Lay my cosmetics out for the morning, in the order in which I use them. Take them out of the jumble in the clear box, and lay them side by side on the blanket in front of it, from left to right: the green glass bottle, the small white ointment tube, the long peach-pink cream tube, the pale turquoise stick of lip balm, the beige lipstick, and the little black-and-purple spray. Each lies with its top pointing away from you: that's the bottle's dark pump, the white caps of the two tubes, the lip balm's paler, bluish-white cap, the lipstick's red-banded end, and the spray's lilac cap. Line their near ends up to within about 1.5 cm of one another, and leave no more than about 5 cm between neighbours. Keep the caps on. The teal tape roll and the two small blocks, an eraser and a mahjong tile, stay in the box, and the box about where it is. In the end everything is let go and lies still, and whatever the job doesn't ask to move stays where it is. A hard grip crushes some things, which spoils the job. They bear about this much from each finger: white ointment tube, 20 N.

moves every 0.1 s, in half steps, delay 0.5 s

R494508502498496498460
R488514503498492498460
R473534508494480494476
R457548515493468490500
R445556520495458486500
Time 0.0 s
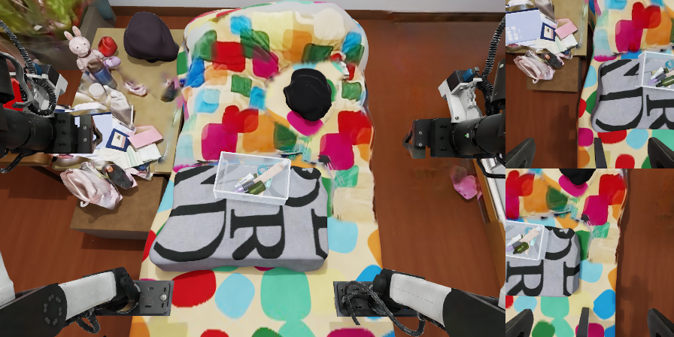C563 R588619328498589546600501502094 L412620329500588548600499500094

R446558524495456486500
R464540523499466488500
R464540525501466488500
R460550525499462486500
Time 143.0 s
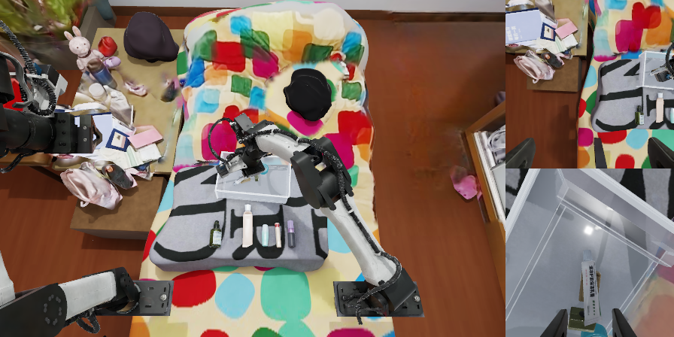C563 R493725360476597495457494590037 L412620329500588548600499501094

R484514503497496510500
R484510501497496510500
R484506501497496512500
R482504503499496512500
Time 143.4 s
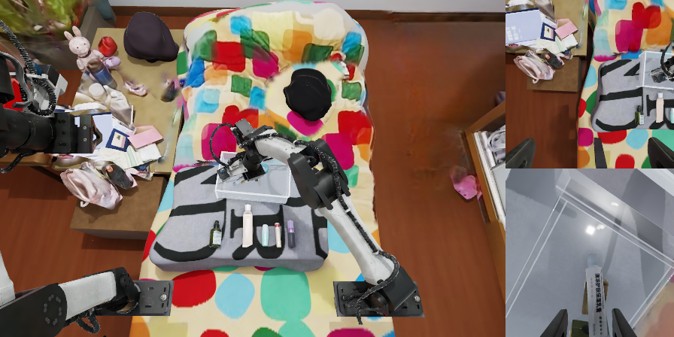C563 R493730359476597495456494590037 L412620329500588548600499501094

R484502503499496512500
R486504501497496510500
R488504499495496510500
R488506497495496508500
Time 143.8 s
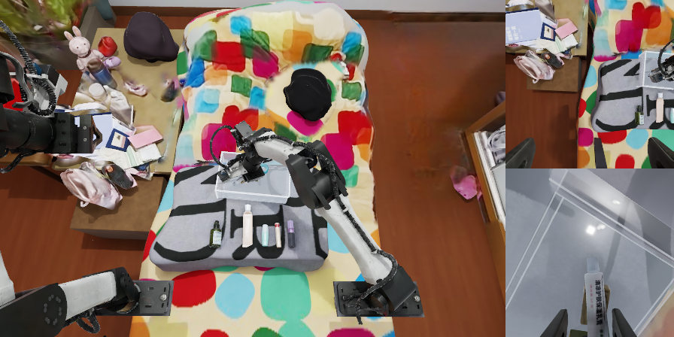C563 R493733360476597494456495590037 L412620329500588548600499501094

R488500497495498510500
R486496499497498510500
R486496499497498510500
R488496497497498510500
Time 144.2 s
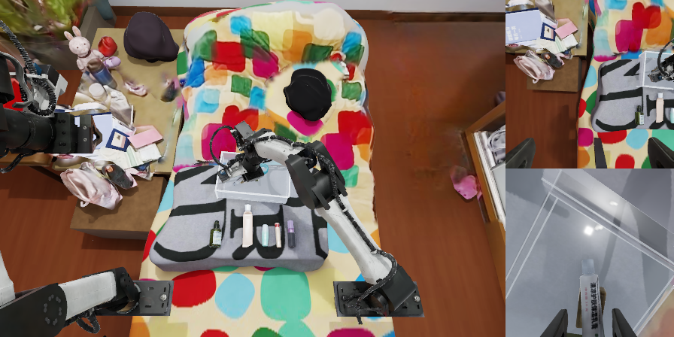C563 R492734360476597496456493590037 L412620329500588548600499501094

R488496497495498508500
R488496495495498508500
R490496495495498508500
R490496495495496508500
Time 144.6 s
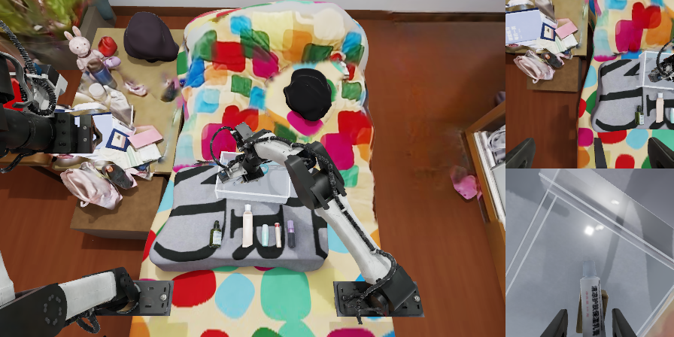C563 R492735360476597495456493590037 L412620329500588548600499501094

R490496495495498508500
R490496495495498508500
R490496495495496508500
R490496495495496508500
R490496495495498508500
R490496495495498508500
R490496495495498508500
R490496495495498508500
R490496495495496508500
R490496495495498508500
R494498496496498506500
R496498498
R496498498
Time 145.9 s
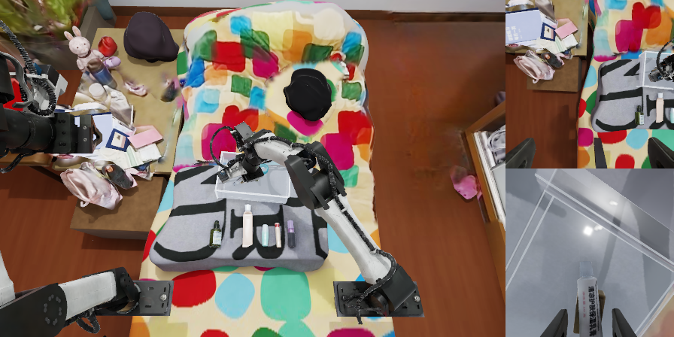C563 R492735361475597496456493590037 L412620329500588548600499501094

hold
hold
hold
hold
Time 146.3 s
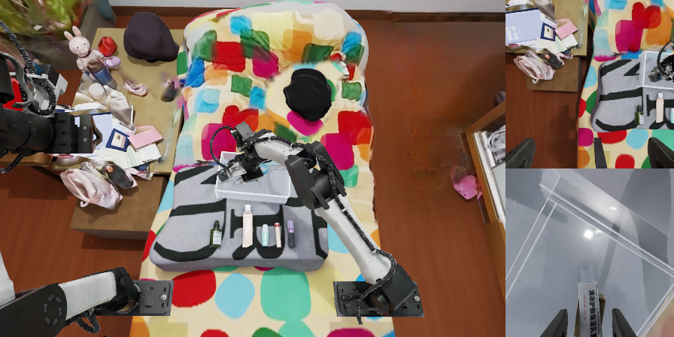C563 R491735360473596494456493590037 L412620329500588548600499501094

hold
hold
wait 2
R500502500500500500495
R500502500500500500495
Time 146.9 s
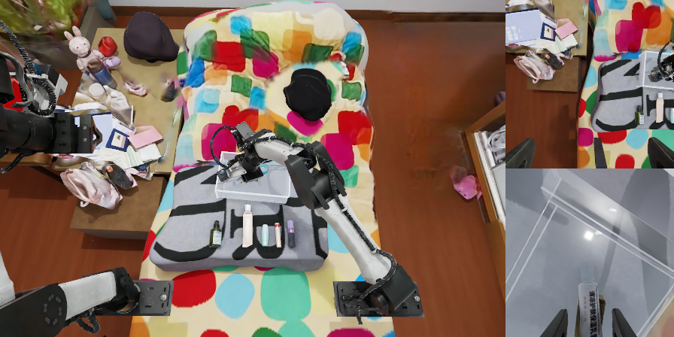C563 R491735360472596494456493590037 L412620329500588548600499501094

R500500502500500500494
R500500502500500500494
R500500502500500500494
R500500500500500498494
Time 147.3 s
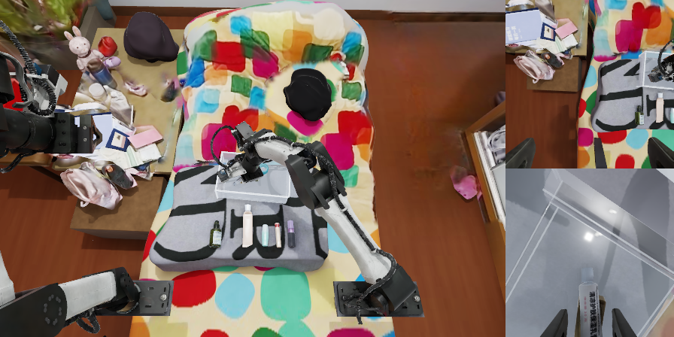C563 R491735360471596493456493589035 L412620329500588548600499501094

R500500500500500498494
R502500498500500498494
R504500496500500498494
R504500496500500498494
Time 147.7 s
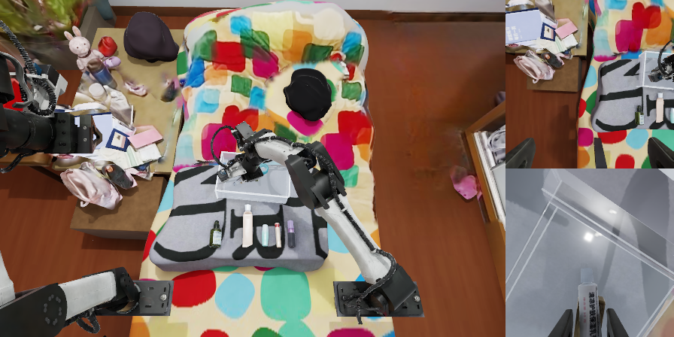C563 R491735360471595493456493589027 L412620329500588548600499501094

R504500496500500498495
R504500496
R504500496
R504500496
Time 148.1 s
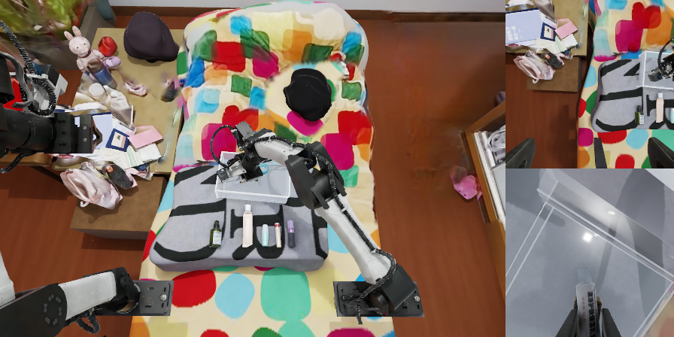C563 R490735361471595494456492589018 L412620329500588548600499501094

R504500496
R504500496
R504500496
R504500496
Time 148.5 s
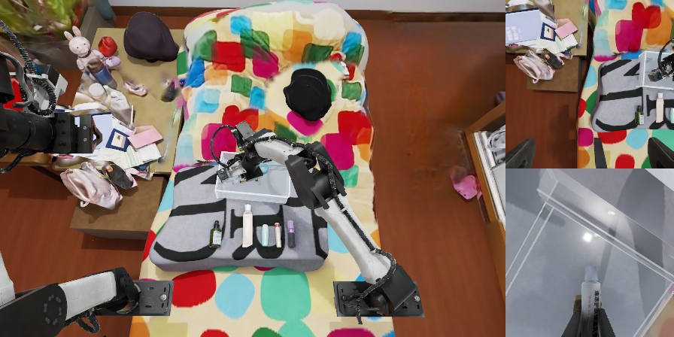C563 R490735361471595494456492589013 L412620329500588548600499501094

R504500496
R504500496
R504498496
R504498496
R504498496
R504498496
R504498496
R502496496
R502496498
R500494498
R500494500
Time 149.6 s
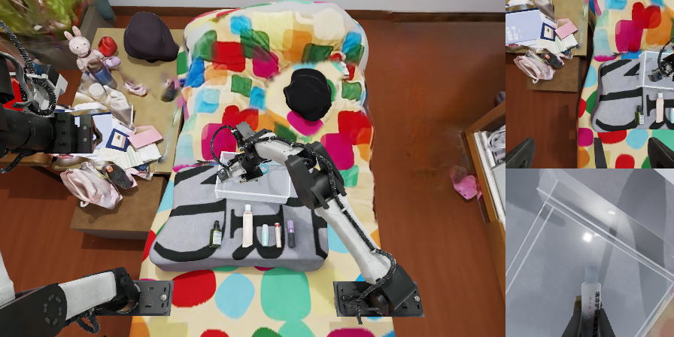C563 R490735361471595494456492589013 L412620329500588548600499501094

R500492500
R500492500
R500492500
R500492500
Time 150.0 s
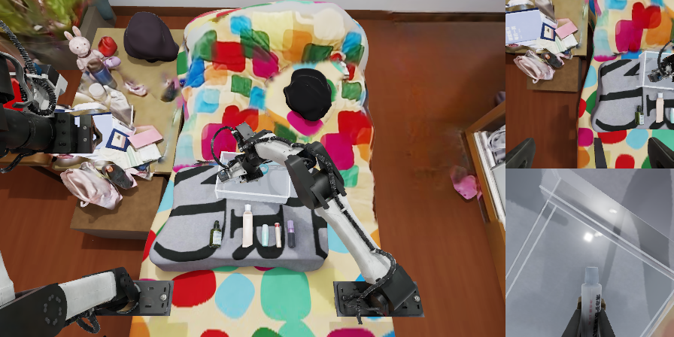C563 R491736360471595493456493589013 L412620329500588548600499501094

R500492500
R500494500
R500492500
R500492500
R500492500
R500492500
R500492502
R500492502500500498495
R500492500
R498492502
R498492502
R498492502
R498492502
R498492502
R498492502
R500492502
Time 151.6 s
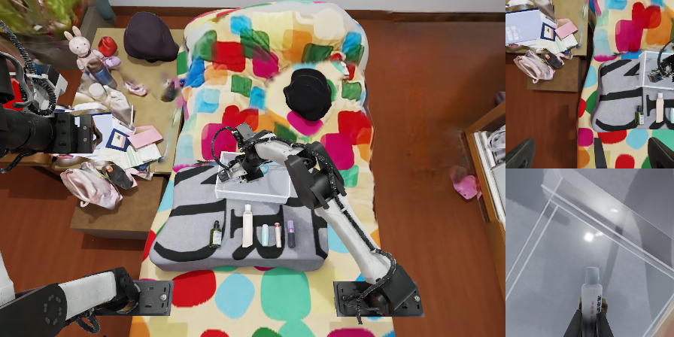C563 R491736360471595493456493589011 L412620329500588548600499501094

R498492504
R498496506
R496494506
R497494508
R497496508
R497496508
R497496508
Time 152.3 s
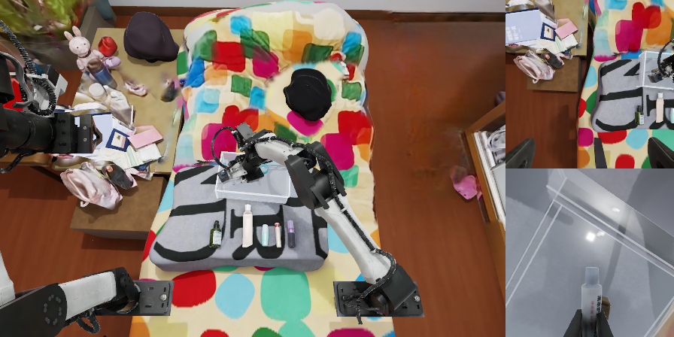C563 R491736359472596492455495589011 L412620329500588548600499501094

R496496506
R497496508
R497496508
R497496508
R496496506
R496496506
R496498506
R498498506
R498498506
R498498506
R498498506
R498498506
R498498506
R496498506
R496498506
R498492506
R498488506
R500472504
R498456504
R498428506
R497402508
R495386510506500504500
R495386510506500504500
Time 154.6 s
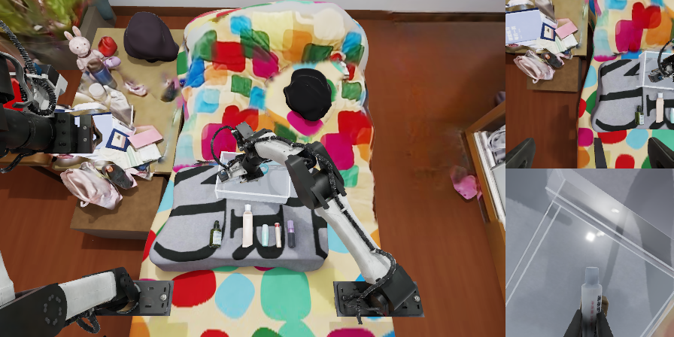C563 R491735359472596492455495589011 L412620329500588548600499501094

R498412504
R502438498
R502460498
R500466502
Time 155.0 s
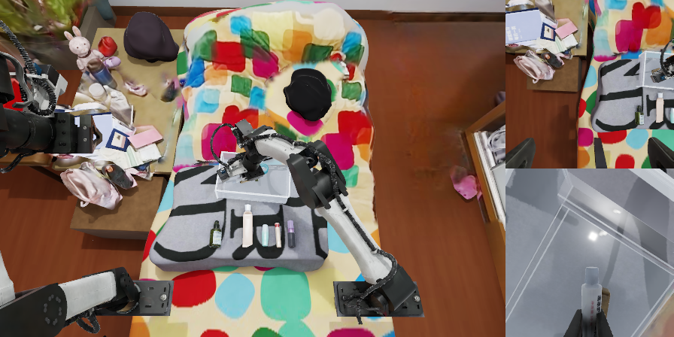C563 R491729359473596491455496589011 L412620329500588548600499501094

R496466506
R495466508506500504500
R493466511506500504500
R495466510506500504500
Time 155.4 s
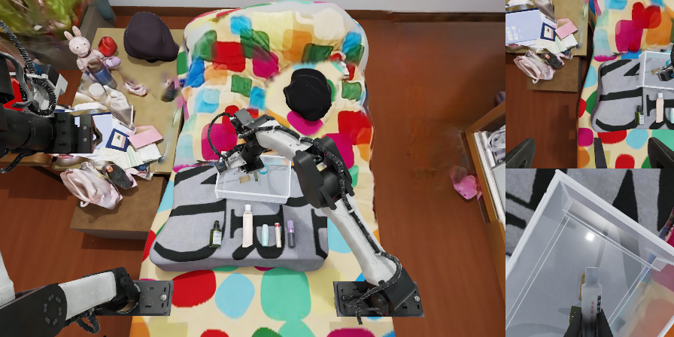C563 R491719359472596492455495589011 L412620329500588548600499501094

R495466510506500504500
R493466511506500504500
R493464511506500504500
R493464511506500504500
R493464513506500504500
R493466513508500503500
R491464513508500503500
R491466513508500505500
R493466515508500505500
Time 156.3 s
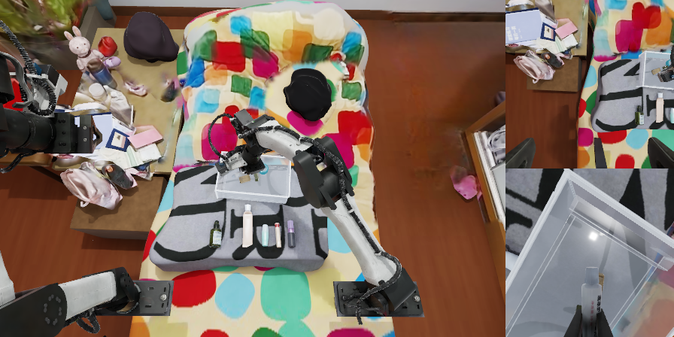C563 R492719359473596490455497589011 L412620329500588548600499501094

R493466515508500505500
R491466513508500505500
R491466513508500505500
R491466513508500505500
R491466513508500503500
R491468513508500503500
R493472513506500504500
R497478510506500504500
R497480510
R495480508
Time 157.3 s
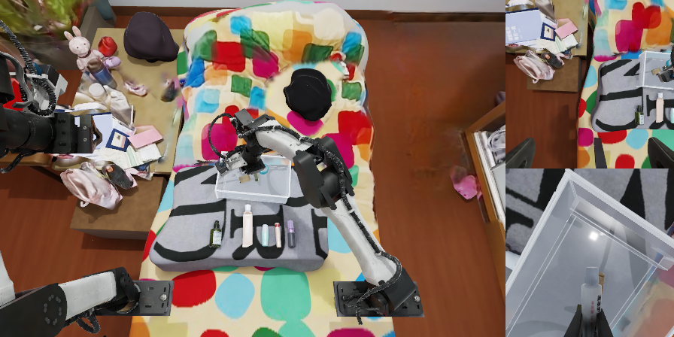C563 R492719358474596490455497589011 L412620329500588548600499501094

R495482508
R495482508
R496472504504504502500
R494460500506510502500
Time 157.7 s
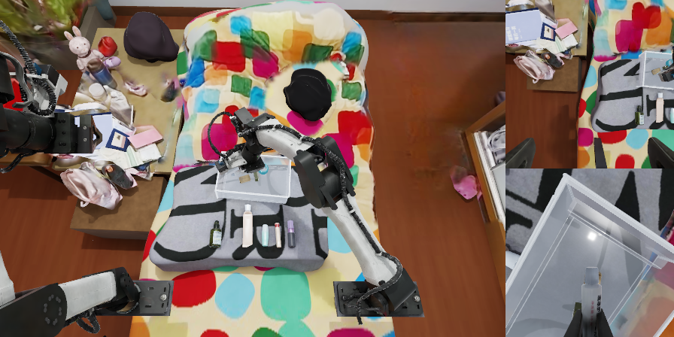C563 R492717359473596491455496589011 L412620329500588548600499501094

R493454490506522498500
R493452482508536495500
R484458477510548497500
R478468474512554497500
R476474480514558499500
R477480486516562501500
R479482488516564503500
R477482490518566503500
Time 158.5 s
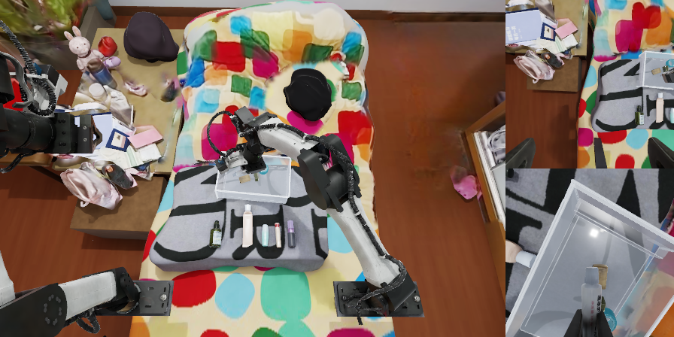C563 R493712356475597493463497593011 L412620329500588548600499501094

R475482490518566505500
R475482488519566507500
R479484486521566508500
R481484487521566510500
